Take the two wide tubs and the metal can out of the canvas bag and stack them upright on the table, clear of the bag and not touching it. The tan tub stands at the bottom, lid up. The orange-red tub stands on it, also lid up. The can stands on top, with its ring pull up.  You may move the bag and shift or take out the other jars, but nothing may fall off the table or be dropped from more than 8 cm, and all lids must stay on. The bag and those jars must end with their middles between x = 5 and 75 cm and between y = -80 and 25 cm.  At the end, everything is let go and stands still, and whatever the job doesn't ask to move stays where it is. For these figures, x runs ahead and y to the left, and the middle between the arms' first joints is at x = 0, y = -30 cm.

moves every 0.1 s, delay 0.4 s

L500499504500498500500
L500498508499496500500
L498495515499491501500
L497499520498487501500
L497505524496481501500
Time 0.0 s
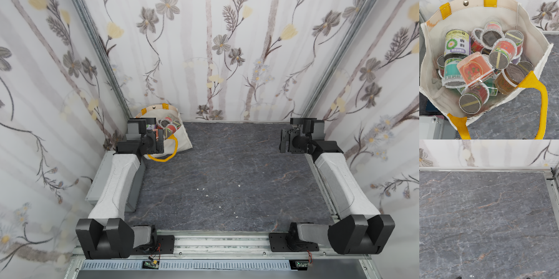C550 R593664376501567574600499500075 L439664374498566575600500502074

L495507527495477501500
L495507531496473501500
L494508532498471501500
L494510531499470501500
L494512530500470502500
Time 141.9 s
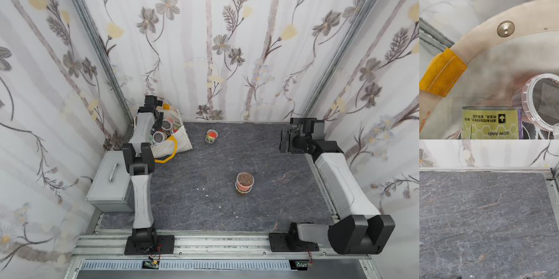C550 R593663376501567574600499500074 L414690432467575557594534511070

L516423485515498500490
L522421480515498497490
L533428474514497492490
L544432468513497486490
L538445474511498488490
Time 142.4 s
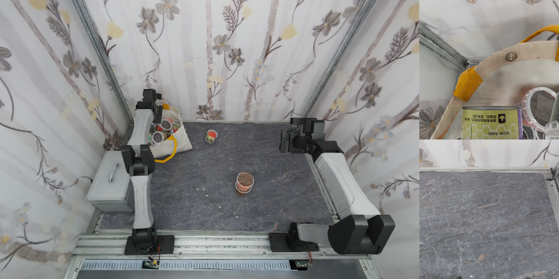C550 R593663376501567574600499500074 L416675432466568564593533515070

L543445472512497484490
L549448467512497480490
L556444463512497475490
L546449470511498480490
L546446470512498479490
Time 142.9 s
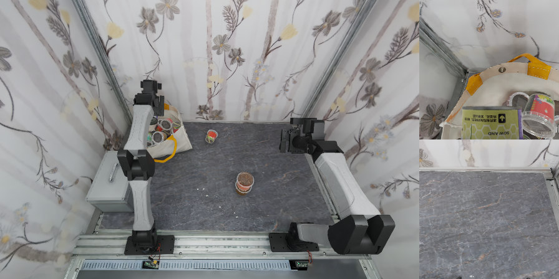C550 R593663376501567574600499500074 L426658426470565570595521521070

L544454470509498479490
L549458466507499477490
L548457468507500479490
L548459466506501478490
L548464464504502478490
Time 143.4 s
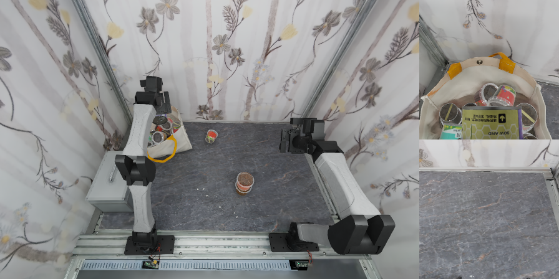C550 R593663376501567574600499500074 L441651417481568571596500527070

L545467465504502479490
L546473462500503478490
L548479461497504478490
L544483464496504479490
L546485463495504479490
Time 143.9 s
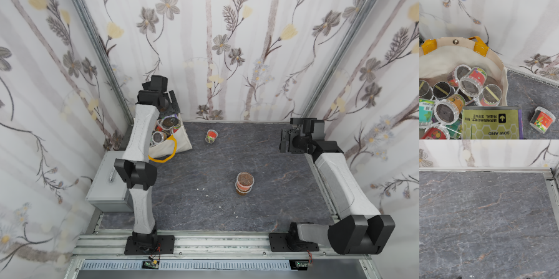C550 R593663376501567574600499500074 L456646409496571571594478527070

L547485460493504478490
L540483462494503481490
L541483462493503480490
L543485460491502478490
L536485464492502482490
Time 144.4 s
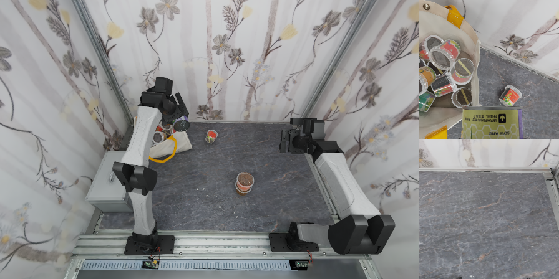C550 R593663376501567574600499500074 L470647400514576564588461527070

L538486462490502481490
L540487461488502480490
L533487465490502483490
L537489464488502483490
L539491463485502482490
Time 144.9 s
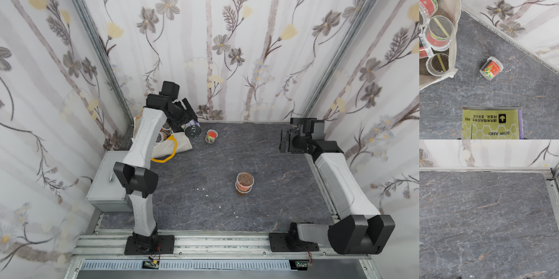C550 R593663376501567574600499500074 L483648393530579553579448532070

L532491466488501486490
L535495466485501485490
L537499466482501485490
L530497471485501487490
L534496469483502487490
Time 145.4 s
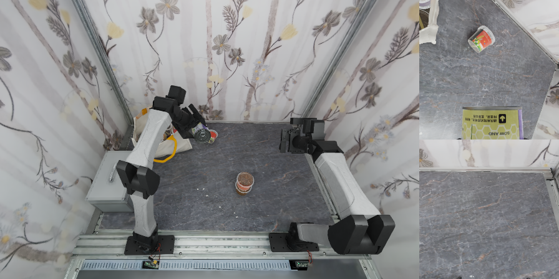C550 R593663376501567574600499500074 L494651386544581539570442541070

L538500467480501486490
L532501471482501489490
L535503470480502488490
L537502469478501487490
L542501465475502487490
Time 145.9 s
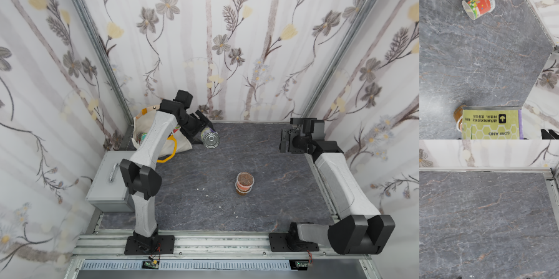C550 R593663376501567574600499500074 L504652379555580526562441551070

L545500463473502487490
L544498462472502488490
L542496462472502488490
L541497463471502490490
L541498463470502491490
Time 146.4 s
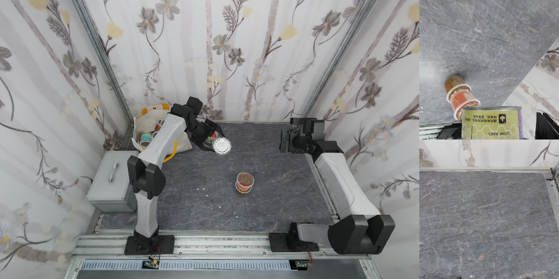C550 R593663376501567574600499500074 L518655370564576506557447563070

L540500464469503493490
L538499465470503494490
L528495472477502495490
L522494476479501497490
L518493478481501499490
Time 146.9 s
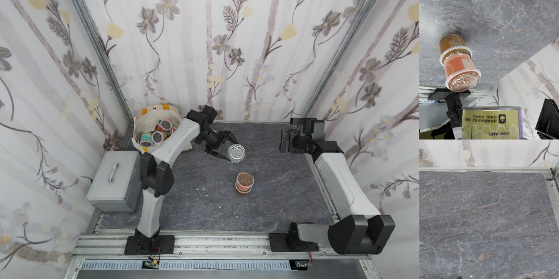C550 R593663376501567574600499500074 L533658360571568481554465576070

L518497479482501500490
L515494483488501499490
L512491485490501500490
L509490487492501500490
L509492488493501500490
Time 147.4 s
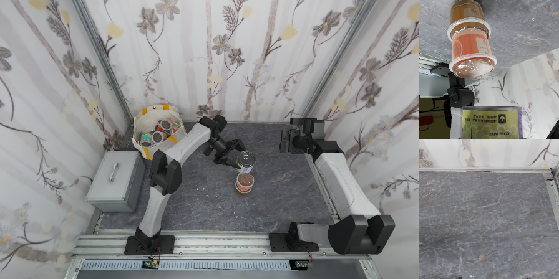C550 R593663376501567574600499500074 L541664354570561464555486582070

L509494487493502500490
L508492487494502500490
L507491488495501500490
L506492489495501500490
L505491489496501500490
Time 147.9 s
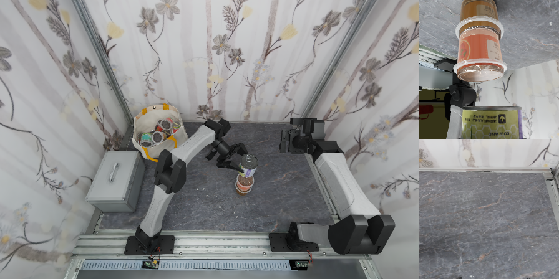C550 R593663376501567574600499500074 L543667353568561458555496583070

L505490490497501499490
L505488490498501498490
L505487490
L505487489
L505487489498501498490
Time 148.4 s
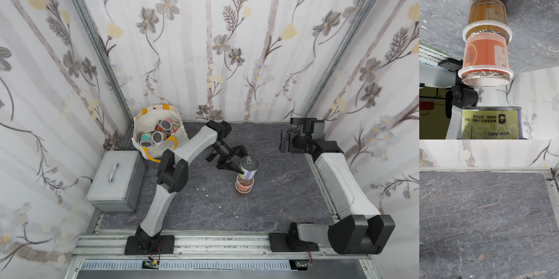C550 R593663376501567574600499500074 L544669352566561456555501583070

L505487489498501498490
L505487489498501498490
L505487489498502498490
L505487489498502498490
L505487490499502498490
L505487489499502498490
L505486489499502497490
L505487489499502497490
L505487490499502497490
L505487489499502498490
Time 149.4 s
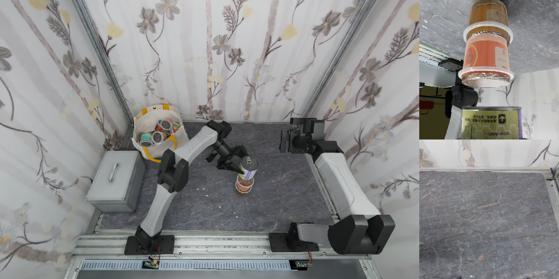C550 R593663376501567574600499500074 L544669352566561456555502584070

L505487489499502497490
L505487489499502497490
L505487489499502497490
L504487489499502498490
L504487489499502498490
L505487489499502497490
L505486490499501497490
L505487489499501497490
L504487489499502498490
L504487489499502498490
L505483485499502496490
L507480482500503495490
L505487482499503496490
L504493483499502496490
L501500484499502497490
L499500484498501498490
L499491485499501497490
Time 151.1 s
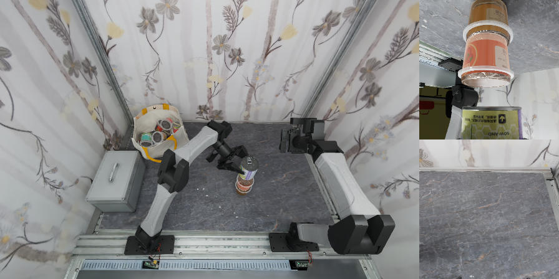C550 R593663376501567574600499500074 L545669352566561455556501583070

L500487485500501497490
L500485486501501496490
L499484486501501497490
L499485486
L499487487
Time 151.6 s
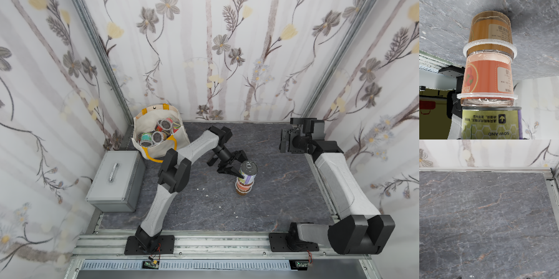C550 R593663376501567574600499500074 L545677351565560454556503583070

L498489488
L497491490500501500490
L497494491500500501490
L496496493
L496497493500500502490
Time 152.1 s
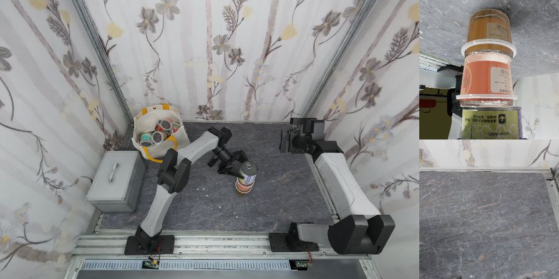C550 R593663376501567574600499500074 L545677351567559454556501583070

L497497492
L497497491
L497497491
L497497491
L497497491
L497497491
L497497493
L497497496
L499497497
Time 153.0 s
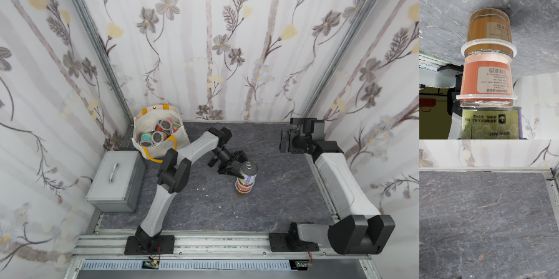C550 R593663376501567574600499500074 L545677351567558454556502583070

L499497497
L499497497
L499497498
L499497498
L499497498
L499497498
L499497498
L499497498
L499497498
L499497498
L499497498
L499497498
L500497498
L500497499
L501497499
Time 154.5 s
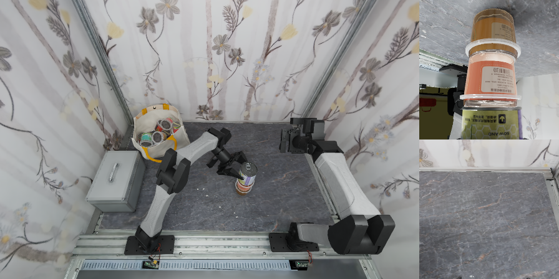C550 R593663376501567574600499500074 L544677350566559454556502583070

L501497499
L501497499
L501497498500500500514
L501497498500500500505
L501497499
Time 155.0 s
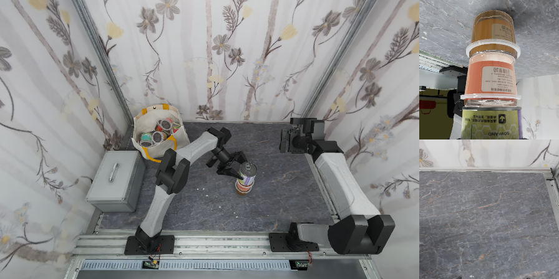C550 R593663376501567574600499500074 L544677350566560454556502583070

L501497498
L502495498
L502495498
L502494497
L502494497
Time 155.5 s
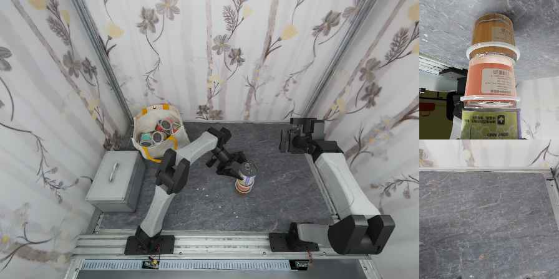C550 R593663376501567574600499500074 L544678350565561455556502583073

L502494497
L502494497499501497500
L500499501501500500500
L497505505504499503500
L494511509506498507500
L491515511507498509500
L488515515508497509500
L487515517508496509500
L485511521507495507500
L482507524505494505500
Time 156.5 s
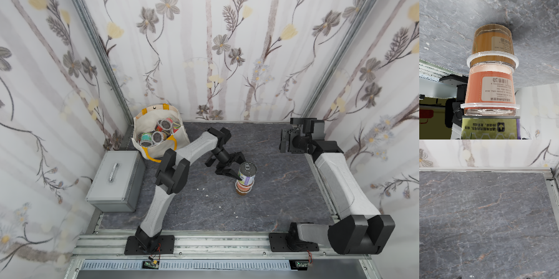C550 R593663376501567574600499500074 L542681351561568459555502584073

L479502529503492503500
L477499531502491501500
L483493524502494498500
L489488515502497497500
L493478508504499494500
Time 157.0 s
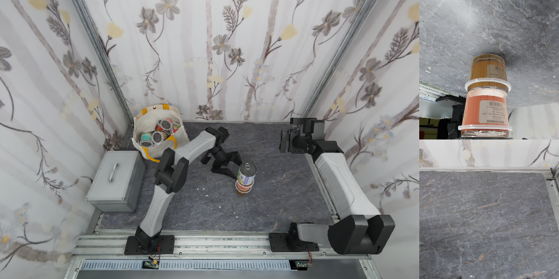C550 R593663376501567574600499500074 L537687357555576467550501586073

L494470508506500492500
L492463508508500490500
L491462509508501489500
L492468507506501490500
L495474505505502491500
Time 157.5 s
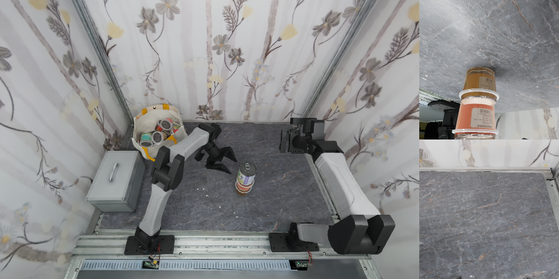C550 R593663376501567574600499500074 L532685363557577472545499589073

L498481503503502493500
L500485503502501494500
L501486503502501494500
L501486503502501494500
L501486503502501494500
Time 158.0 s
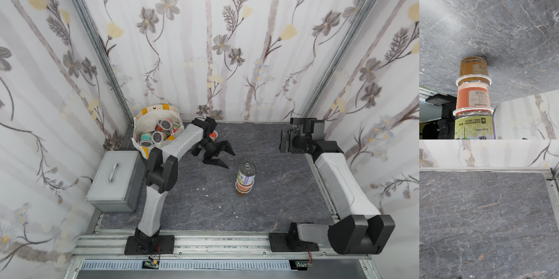C550 R593663376501567574600499500074 L528677365561576477544491589073

L501487503502501494500
L501487503501501494500
L501487503501501494500
L501487503502501495500
L500488504502501495500
L500488504502501495500
L500488504502501495500
L501488504502501495500
L501488504502501495500
L501488504502500495500
L501489504502500495500
L501489503501500496500
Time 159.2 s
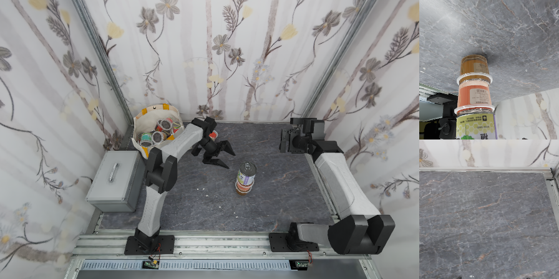C550 R593663376501567574600499500074 L528676365562575477545490589073

L501490503501500496500
L501490504501500496500
L501490503501500496500
L501490503501500496500
L501491503501500496500
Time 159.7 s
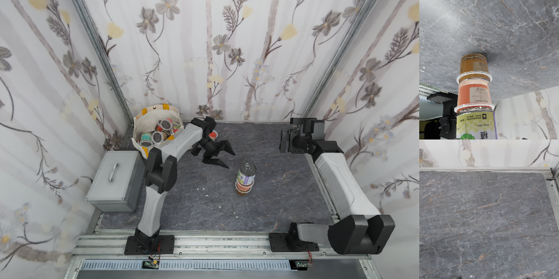C550 R593663376501567574600499500074 L528676365563574477545490589073

L501491503501500496500
L501491503501500496500
L501491504501500496500
L501491503501500497500
L501492503502500497500
L501492503502500497500
L501492503502500497500
L501493503502501497500
L501493503
L501493503
L501494503
L501494503
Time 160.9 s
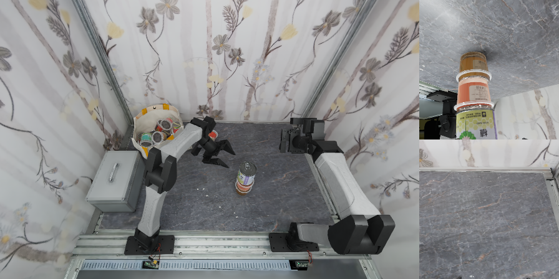C550 R593663376501567574600499500074 L528675365563574477545489589073

L501494503
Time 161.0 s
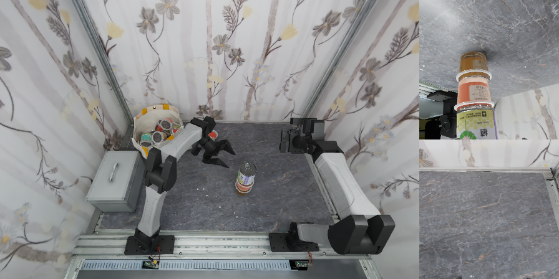C550 R593663376501567574600499500074 L528675365564574477545489589073

done
